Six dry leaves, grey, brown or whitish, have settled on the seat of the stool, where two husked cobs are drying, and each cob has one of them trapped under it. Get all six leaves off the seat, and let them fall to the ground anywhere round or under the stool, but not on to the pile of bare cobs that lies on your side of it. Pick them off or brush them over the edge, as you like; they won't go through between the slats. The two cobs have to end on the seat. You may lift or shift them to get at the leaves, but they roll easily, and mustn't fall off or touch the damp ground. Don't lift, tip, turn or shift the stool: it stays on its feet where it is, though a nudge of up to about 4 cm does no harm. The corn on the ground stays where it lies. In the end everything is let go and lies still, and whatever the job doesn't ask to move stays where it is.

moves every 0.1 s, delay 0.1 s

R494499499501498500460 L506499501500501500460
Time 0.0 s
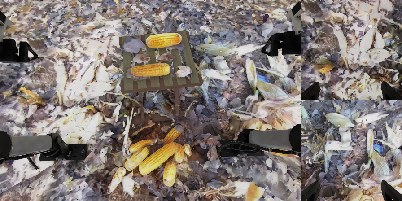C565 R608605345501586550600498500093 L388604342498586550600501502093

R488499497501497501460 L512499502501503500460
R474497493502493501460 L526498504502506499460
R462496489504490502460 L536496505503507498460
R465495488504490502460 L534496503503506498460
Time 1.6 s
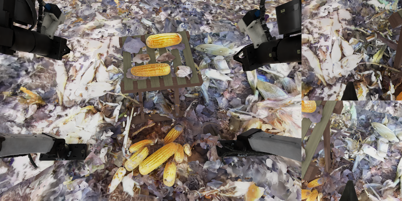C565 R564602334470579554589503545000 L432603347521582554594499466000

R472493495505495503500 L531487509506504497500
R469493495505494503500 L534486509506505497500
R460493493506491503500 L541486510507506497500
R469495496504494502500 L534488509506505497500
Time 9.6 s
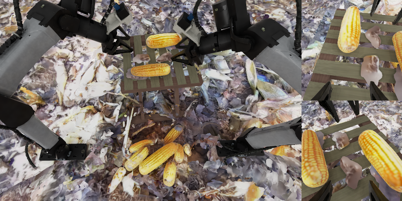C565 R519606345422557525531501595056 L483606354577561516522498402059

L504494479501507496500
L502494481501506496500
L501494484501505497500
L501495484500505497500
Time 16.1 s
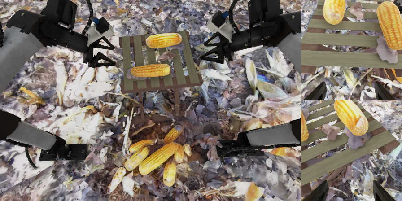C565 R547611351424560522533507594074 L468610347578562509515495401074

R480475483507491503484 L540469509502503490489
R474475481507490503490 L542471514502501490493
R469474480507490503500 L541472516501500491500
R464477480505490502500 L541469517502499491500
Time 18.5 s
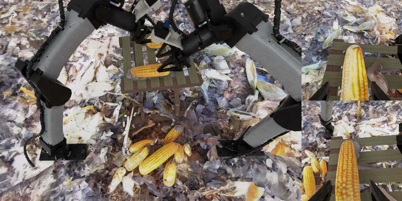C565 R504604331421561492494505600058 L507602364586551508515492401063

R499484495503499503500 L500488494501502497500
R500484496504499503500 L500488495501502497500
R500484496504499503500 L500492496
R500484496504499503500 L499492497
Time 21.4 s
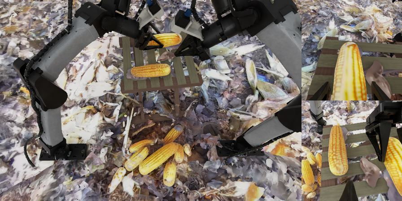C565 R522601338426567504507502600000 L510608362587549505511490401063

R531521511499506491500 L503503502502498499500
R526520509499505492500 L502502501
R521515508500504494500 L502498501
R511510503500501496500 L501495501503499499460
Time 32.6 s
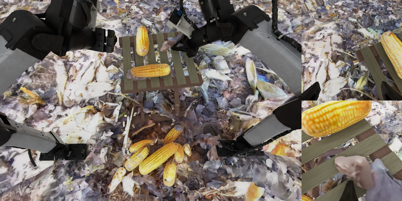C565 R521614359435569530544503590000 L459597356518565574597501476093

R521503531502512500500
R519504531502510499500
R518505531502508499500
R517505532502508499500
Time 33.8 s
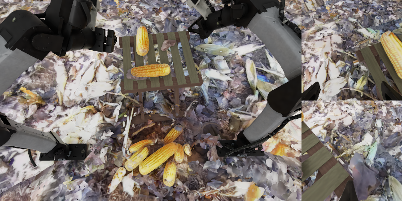C565 R539612383441567544561502579000 L458597356518565574597501476093

R512491517
R503483503500496499500
R496480491499493500500
R487485476498489500540
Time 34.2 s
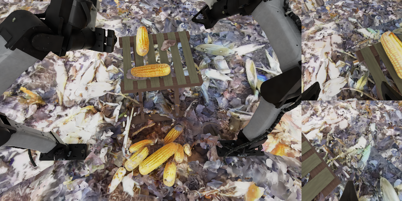C565 R541605386440566545560500580000 L458597356518565574597501476093

R481491469497487500540
R477499465497486499540
R473499461498485500519
R473494458500484501512
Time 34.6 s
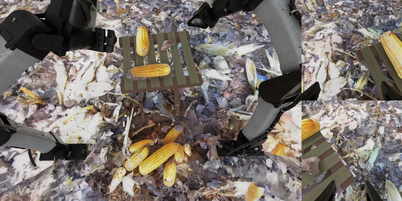C565 R535602378434567535549503587055 L458597356518565573597501476093

R474491456502484502500
R481491465502488502500
R480494466502488502500
R479497465502487502500
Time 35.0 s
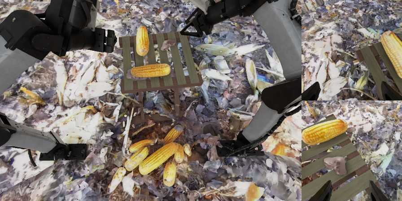C565 R528600366429565526537504593057 L458597356518566573597501476093

R475499461502485502500
R479497468502488502500
R479494469503488502500
R479495468504487503500
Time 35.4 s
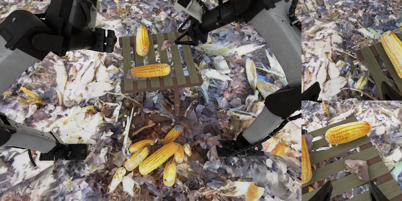C565 R521600356425564516525505597057 L458597356518566573597501476093

R475497462503485503500
R480498469503488502500
R479496469503488503500
R481498471503489503500
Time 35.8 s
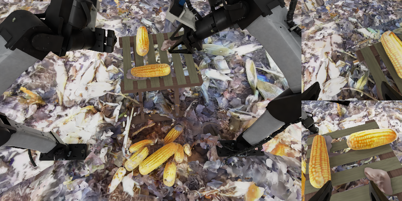C565 R514600345423563506512505599057 L458597356518565573597501476093

R480499469503489503500
R482498473503490503500
R488496482503493503500
R490497486503494503500
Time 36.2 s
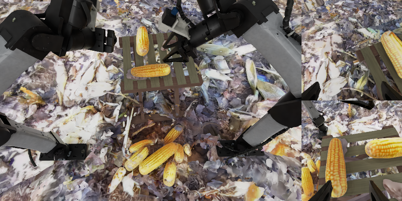C565 R509600337422562499502505600057 L458597356518565574597501476093

R491498487503494502500
R491499486503494502500
R492498487503495502500
R493499489503495502500
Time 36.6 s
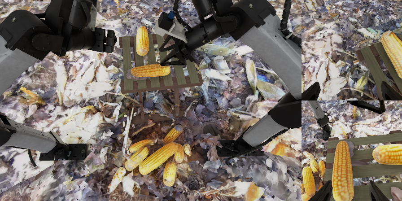C565 R507600333421561495497504600057 L458597356518565574597501476093

R493498489503496502500
R494498490502496502500
R494498490502496502500
R495498492502497502500
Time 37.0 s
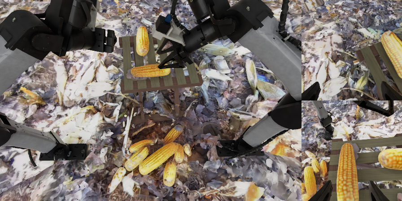C565 R505600331421561493494504600057 L458597356518565574597501476093

R496499494502498502500
R497499495502498502500
R499498496502498502500
R499497497502499502500
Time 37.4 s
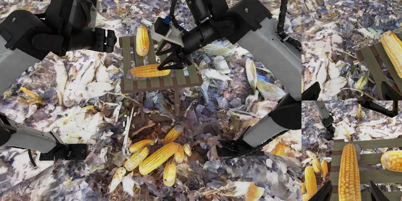C565 R504600330421561492493504600057 L458597356518565574597501476093

R499497497502499502500
R499497497502499501500
R499498497
R499499498
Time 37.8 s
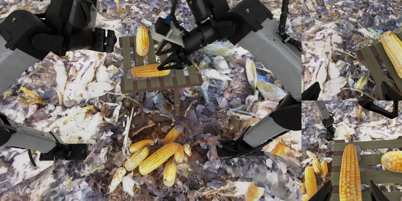C565 R504600330420560492493503600057 L458597356518565574597501476093

hold
hold
hold
hold
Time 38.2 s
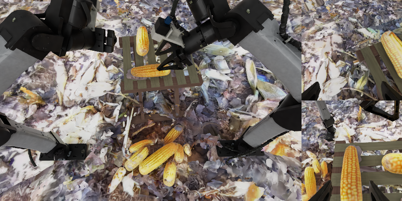C565 R504600329420560492492502600057 L458597356518565574597501476093

hold
R499504500
R497507500
R494513500
R492517500
R491520501
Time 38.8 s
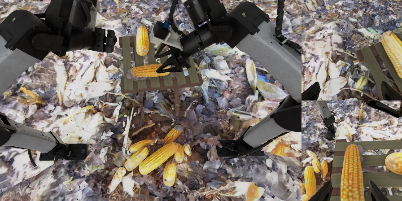C565 R503604328421560490490503599057 L458597356518565574597501476093

R490519503
R491513505502502502500
R492508506502503502500
R495502506502503502500
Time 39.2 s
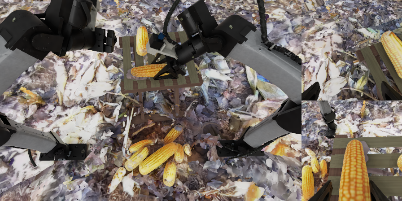C565 R501611328421561490489503599057 L458597356518565574597501476093

R497499505502503501500
R498498504501502501460
R499499504500502500460
R500500503500502499460
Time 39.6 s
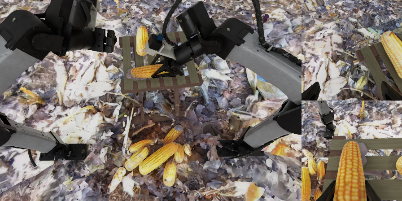C565 R500611328420560491490501599043 L458597356518565574597501476093

R500500503500502500460
R500500503500502500460
R500500502
R500500502
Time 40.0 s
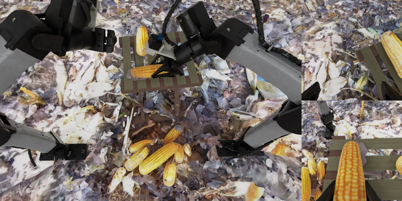C565 R500611328420560491490502600043 L458597356518565574597501476093

R500499502
hold
R500495501
R500491501
R501486501
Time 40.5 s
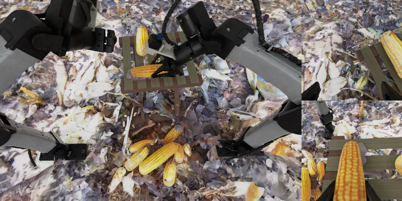C565 R500610329420560492491502600043 L458597356518565574597501476093

R501481500500501500490
R507483499499503500490
R513490498498506499490
R522498497497512498490
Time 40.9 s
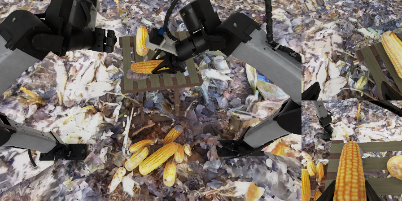C565 R501606329420560496494500600043 L458597356518565574597501476093

R530499496498517499490
R530497498499522500490
R526493502500525501490
R519494507500528502490
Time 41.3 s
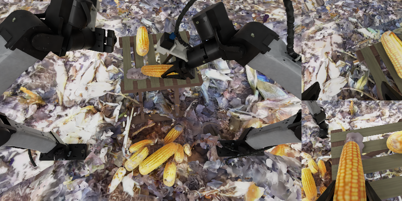C565 R511607326423563509513502599043 L458597356518565574597501476093

R514496508500528501490
R510498508500529501490
R508496510500530501490
R507496511500531501490
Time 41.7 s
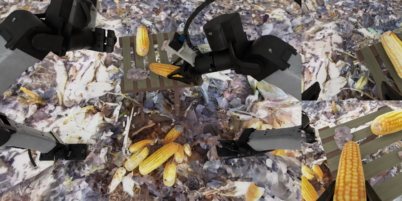C565 R516608326429564528538501592043 L458597356518565574597501476093

R507495512501532501490
R507495512501532501490
R508496512501533501490
R509496512501533501490
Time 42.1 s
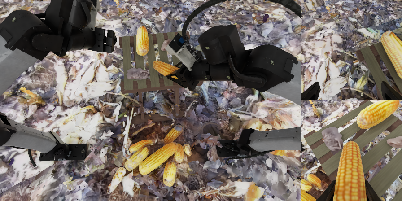C565 R516608326439565546561501579043 L458597356518565574597501476093

R509496512501534500490
R507498513501531500490
R506499513501528500490
R507503511501522499490
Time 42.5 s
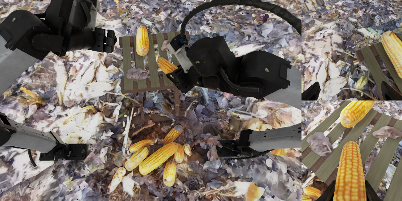C565 R518608326454565560580501560043 L458597356518565574597501476093

R507503509502516499490
R505502508502510500490
R503501507502506500490
R501501506502504499490
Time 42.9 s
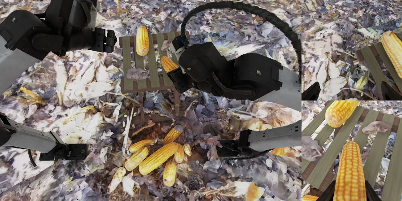C565 R519609327461565565586501551043 L458597356518565574597501476093

R500501505502503499490
R500500505502503499490
R500500504502502499490
R499500504
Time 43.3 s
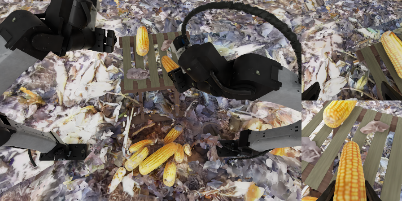C565 R519609328462565566587501550043 L458597356518565574597501476093

R499501503
R498501503
R498501502
R498501501
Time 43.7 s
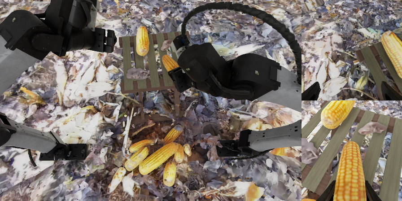C565 R519609329463564567587499549043 L458597356518565574597501476093

hold
hold
hold
hold
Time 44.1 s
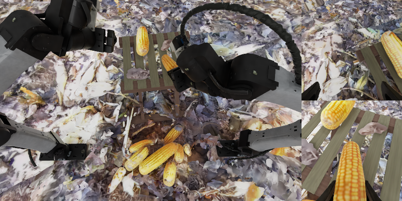C565 R519609329463564567587499549043 L458597356518566573597501476093

L501501498500502500500
R500501499 L503501497500504500500
R499503499 L507502493500510499473
R498505499 L512500490501516498473
R499506500 L517500486502522497485
R499505500 L521498484503527496500
